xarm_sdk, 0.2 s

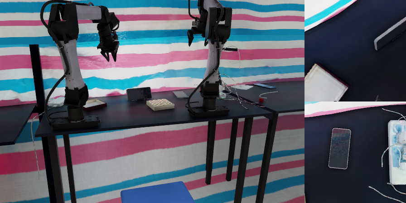R 274 -357 324, 49 -1 -87, 0 -100 1, 92. L 273 131 249, 40 -20 -90, -44 -90 0, 31. Camera -940 205 377, 93 -23 -29, -24 -97 0
right.set_servo_cartesian([273.7, -357.3, 324.2, 179.6, -29.3, 0.0])
right.set_gripper_position(850)
left.set_servo_cartesian([273.1, 131.0, 249.5, 179.8, -26.4, -25.7])
left.set_gripper_position(289)

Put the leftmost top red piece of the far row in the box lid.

left.set_servo_cartesian([259.2, 93.4, 237.4, 180.2, -26.3, -27.9])
left.set_gripper_position(281)
